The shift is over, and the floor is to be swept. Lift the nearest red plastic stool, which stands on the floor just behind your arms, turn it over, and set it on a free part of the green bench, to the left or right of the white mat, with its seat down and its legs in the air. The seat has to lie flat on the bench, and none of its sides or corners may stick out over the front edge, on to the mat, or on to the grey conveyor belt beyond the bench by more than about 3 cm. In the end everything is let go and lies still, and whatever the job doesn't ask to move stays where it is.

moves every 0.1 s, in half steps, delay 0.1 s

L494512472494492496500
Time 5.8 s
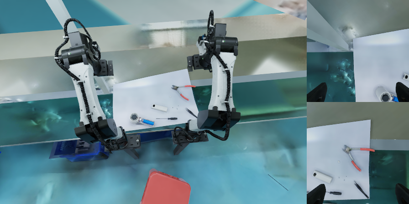C562 R554634374493589545599502512094 L435632364496586551600500509094

L489524445488482493500
L485534419485476489500
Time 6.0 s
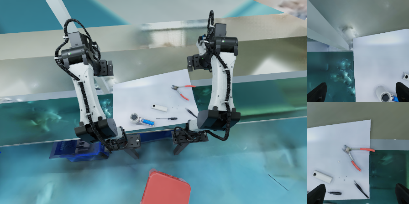C562 R554634374493589545599502512094 L434633364496587549599499510094

L494520426488480491500
L493520421488478491500
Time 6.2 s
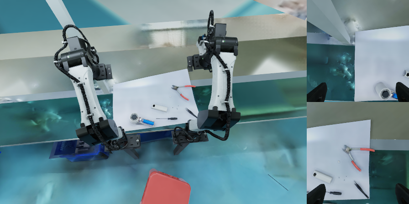C562 R554634374493589545599502512094 L432637359495589545599498516094

L491528421484476491500
L485542413481470489500
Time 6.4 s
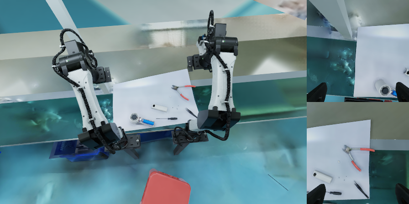C562 R554634374493589545599502512094 L431638354493590543598497521094

L483546411479468489500
L483548411479468489500
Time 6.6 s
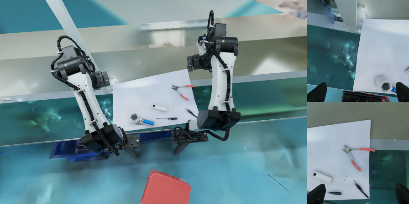C562 R554634374493589545599502512094 L429641349493592538595495529094

L483544417479470491500
L483546419479470491500
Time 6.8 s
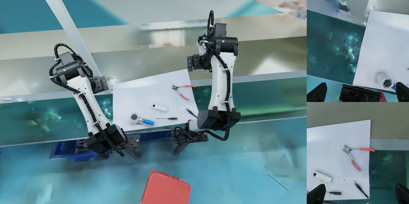C562 R554634374493589545599502512094 L427645343492594533592494538094

L483550419477470491500
L485546423478472493500
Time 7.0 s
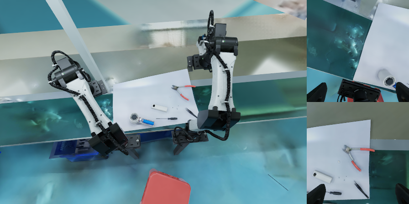C562 R554634374493589545599502512094 L425649338493596528589494546094

L485546423476472493500
L483546421476472493500
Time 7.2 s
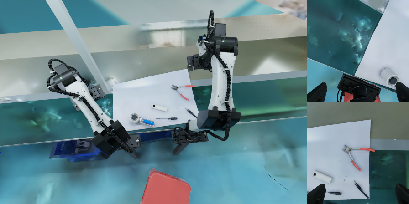C562 R554634374493589545599502512094 L422653333493597522584494554094

L482544427478476493500
L482544427478476493500
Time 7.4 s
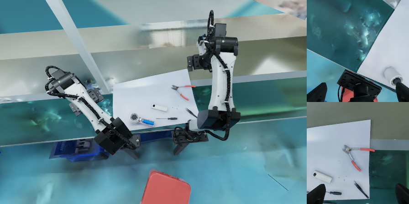C562 R554634374493589545599502512094 L420657328493598517578495562094

L480546427476476493500
L482542433478480493500
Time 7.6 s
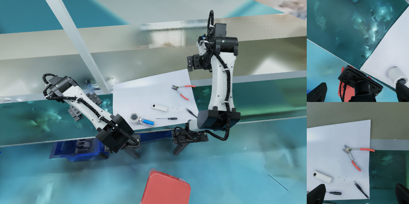C562 R554634374493589545599502512094 L418661323495599511573496569094

L478544433478478493500
L472548432478478493500
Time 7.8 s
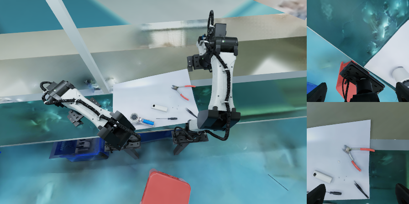C562 R554634374493589545599502512094 L416665317497600506567498574094

L474546436478478493500
L474546436478478493500
